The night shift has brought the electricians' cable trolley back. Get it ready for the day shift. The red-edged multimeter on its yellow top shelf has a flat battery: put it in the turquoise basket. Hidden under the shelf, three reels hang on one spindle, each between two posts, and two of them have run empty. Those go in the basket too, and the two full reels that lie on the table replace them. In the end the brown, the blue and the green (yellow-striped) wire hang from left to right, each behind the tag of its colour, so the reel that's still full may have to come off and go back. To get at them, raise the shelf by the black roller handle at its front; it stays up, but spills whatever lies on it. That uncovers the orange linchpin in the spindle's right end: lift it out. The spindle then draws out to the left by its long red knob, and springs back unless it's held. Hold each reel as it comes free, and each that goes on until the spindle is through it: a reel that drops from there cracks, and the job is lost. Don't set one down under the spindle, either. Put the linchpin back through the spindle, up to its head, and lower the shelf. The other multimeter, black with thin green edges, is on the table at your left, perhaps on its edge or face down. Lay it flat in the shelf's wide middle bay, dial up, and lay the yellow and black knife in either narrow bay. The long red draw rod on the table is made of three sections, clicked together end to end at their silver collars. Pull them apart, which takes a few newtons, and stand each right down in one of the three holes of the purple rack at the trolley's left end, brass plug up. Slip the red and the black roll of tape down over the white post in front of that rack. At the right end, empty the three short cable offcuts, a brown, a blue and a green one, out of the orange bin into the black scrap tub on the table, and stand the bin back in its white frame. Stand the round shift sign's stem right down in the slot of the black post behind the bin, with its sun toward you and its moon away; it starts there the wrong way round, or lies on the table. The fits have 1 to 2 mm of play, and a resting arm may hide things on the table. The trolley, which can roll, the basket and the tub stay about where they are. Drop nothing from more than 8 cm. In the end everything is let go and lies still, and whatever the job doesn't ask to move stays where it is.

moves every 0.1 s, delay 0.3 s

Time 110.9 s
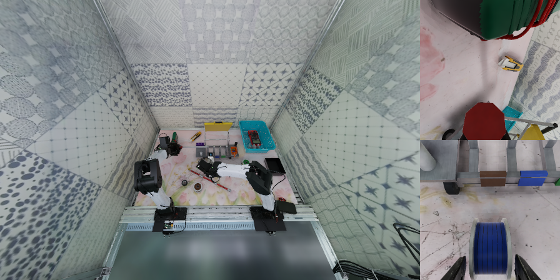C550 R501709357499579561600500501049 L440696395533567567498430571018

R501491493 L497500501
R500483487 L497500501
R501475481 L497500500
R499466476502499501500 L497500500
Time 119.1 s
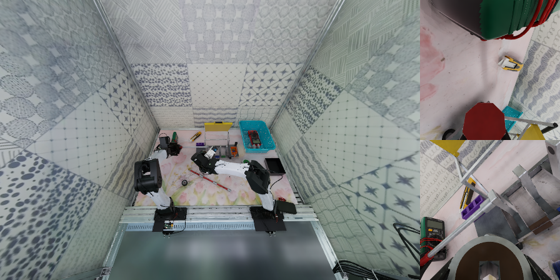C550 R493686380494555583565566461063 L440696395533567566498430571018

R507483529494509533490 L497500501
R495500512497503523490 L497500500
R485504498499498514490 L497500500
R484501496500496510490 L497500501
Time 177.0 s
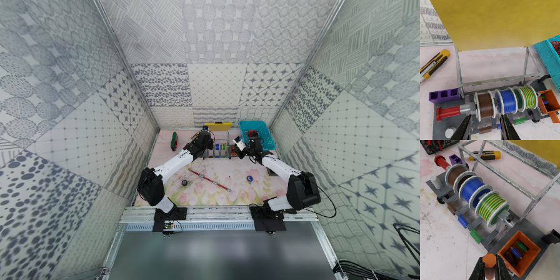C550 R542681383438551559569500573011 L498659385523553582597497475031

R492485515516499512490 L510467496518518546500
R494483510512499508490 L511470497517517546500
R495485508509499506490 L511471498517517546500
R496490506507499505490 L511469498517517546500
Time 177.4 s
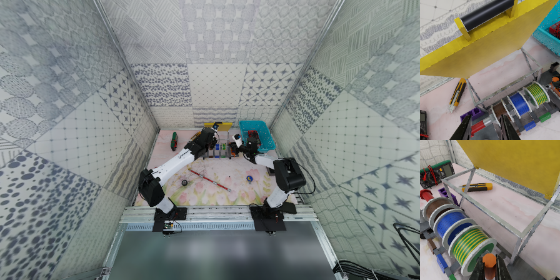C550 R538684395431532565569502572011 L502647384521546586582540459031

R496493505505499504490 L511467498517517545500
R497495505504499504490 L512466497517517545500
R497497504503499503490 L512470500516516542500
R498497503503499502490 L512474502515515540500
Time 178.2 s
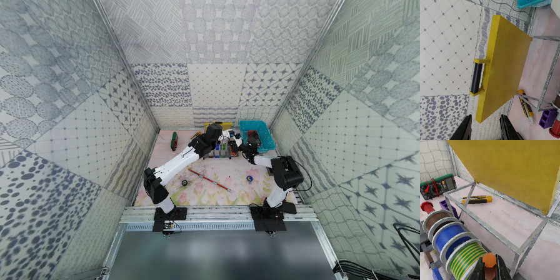C550 R536680396429524567568500573011 L510631385520535591510592462031

L501488505503501500500
L501483501504501497500
L501484501504500496500
L501485501503500497500
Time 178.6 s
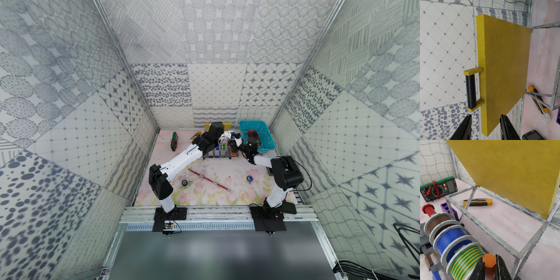C550 R536680396429522566568500573011 L511635389518536591498593463031

L501486501503500497500
L501489500502500497500
L500497500
hold
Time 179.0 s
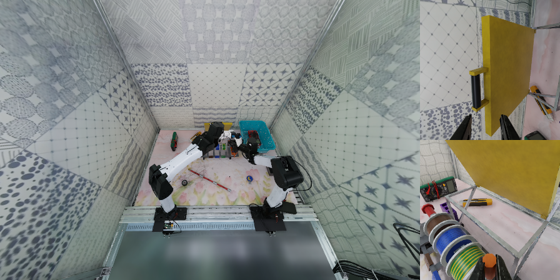C550 R536680396429522567568500573011 L511632390519534592500594466031

hold
R502501499
R503502497
R503502497
R502502496
R500502495
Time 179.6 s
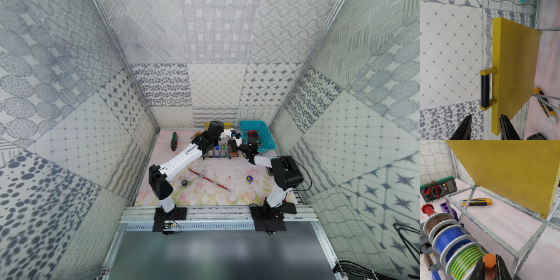C550 R537680397429522567569500573011 L511631390519533593501594467031

R500502495
R500502495
R500502495
R500500496
R500498498
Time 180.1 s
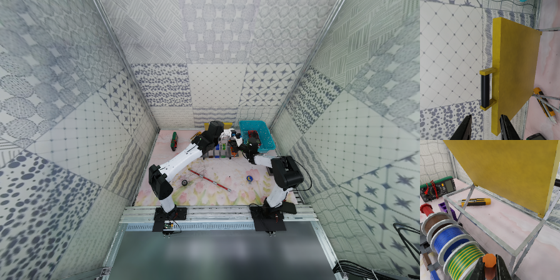C550 R537680397429523567569500573011 L511631390519533593501594466031

R499496499
R500496499
R500495500
R500495500
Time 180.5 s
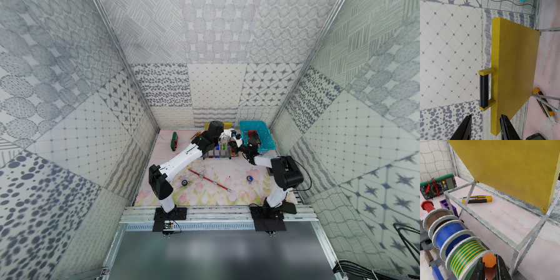C550 R537682396429524566568501573011 L511631390519533592501594466031

R500495500
R500496500
R500497500
hold
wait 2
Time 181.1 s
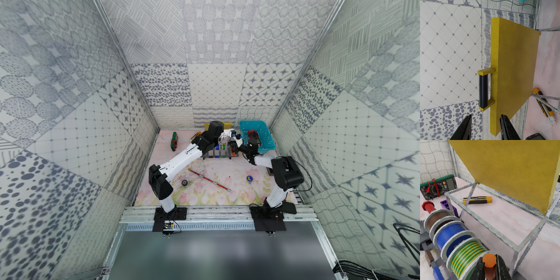C550 R537681396429523566568500573011 L511631390519533592501594466031

R500502501
R499504501
R498507500
R497510499
R497513499
R498515500
R499516501
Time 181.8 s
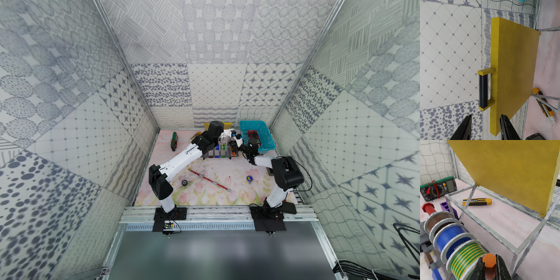C550 R537680396429522567568499573011 L511631390519533592501594466031

R499519501497501500490
R499520501496501499490
R499519501496501499490
R499516502496501499490
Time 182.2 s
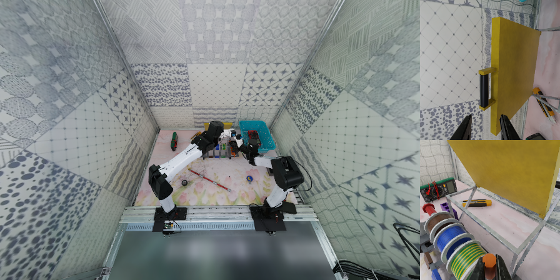C550 R537680395429520567568498573011 L511631390519533592501594466031

R499516502496501499490
R499516502496501499490
R499516502496501499490
R499513501497501500490
R499507501
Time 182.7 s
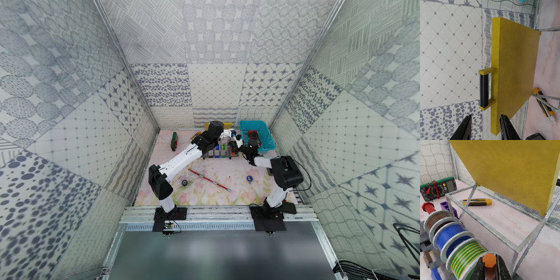C550 R537681395429521567568498573011 L511631390519533592501594466031

R499504500
R499503500
hold
hold
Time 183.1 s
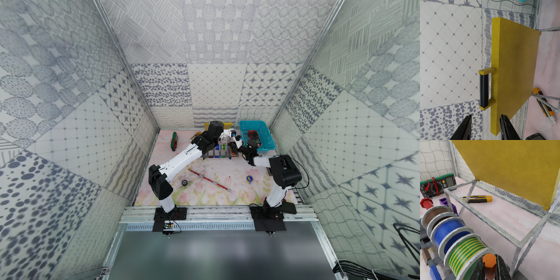C550 R537684396429522567568499573011 L511631390519533592501594466031

hold
R500504500
R500507500
R501509500
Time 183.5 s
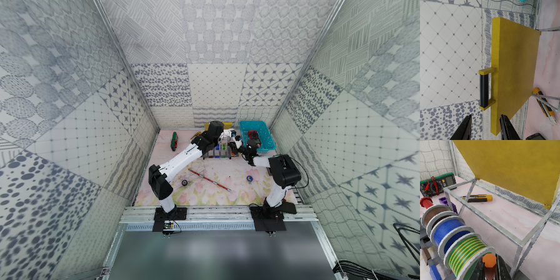C550 R537684396429522567568499573011 L511631390519533592501594466031

R500509499
R500509499
R500510500
R500508500
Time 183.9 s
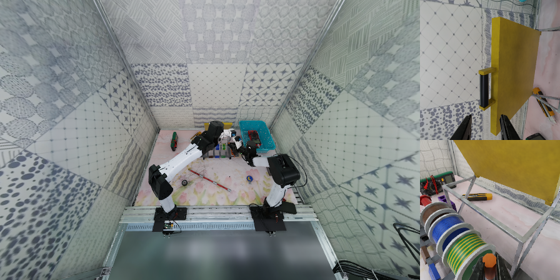C550 R537686396429522567569500573011 L511631390519533592501594466031

R500504500
hold
hold
hold
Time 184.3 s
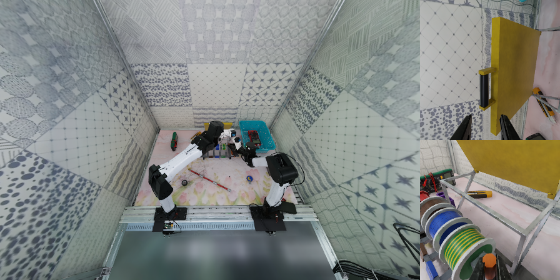C550 R537689396429523567569500573011 L511631390519533592501594466031

R501499500500499500516
R501499500500500500515
R501499500500500499513
hold
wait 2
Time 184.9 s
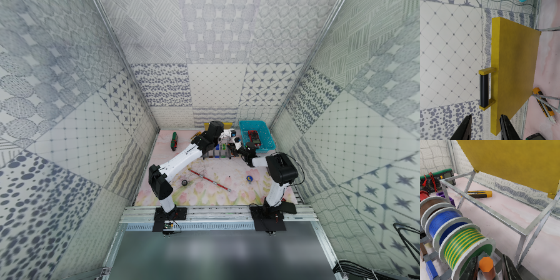C550 R537689396429523567569500573025 L511631390519533592501594466031

R507495494 L503503511
R515491488 L505506523
R518483483 L507507529
R517475484 L510510529
R510476487503498500500 L512512521499502502500
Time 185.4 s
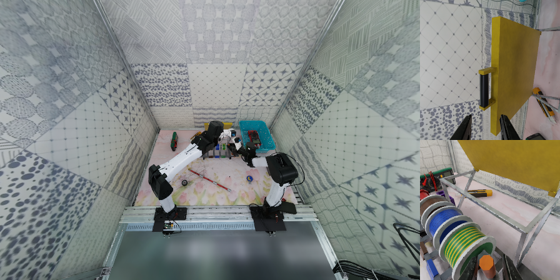C550 R538690395430524567569501572025 L511631390519533592502594466031

R506481489 L512510515500503502500
R505488490 L510506512
R505489491 L509506511
R504488491 L508506511
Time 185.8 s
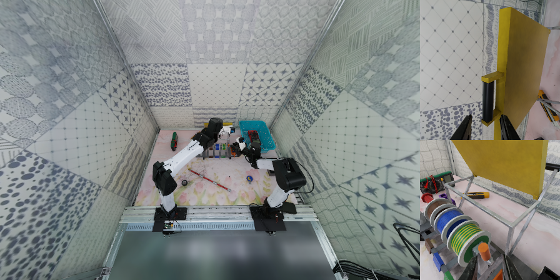C550 R543683391430522568570499572025 L511632398519533593502594466031

R503488492 L508507511
R502492493 L508508513
R501495495 L509508514
R501497496 L509509515
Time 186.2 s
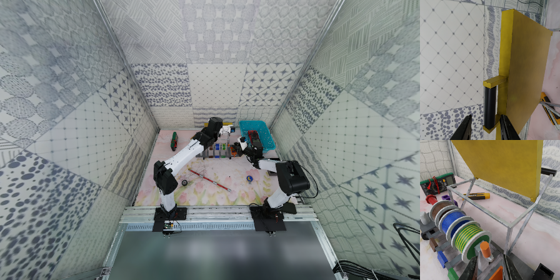C550 R545680389430523568570500572025 L512632399519532593502594467031

R500496496 L509509512
R500496497 L508509509
R500495497 L507507507
R500495497 L507507507
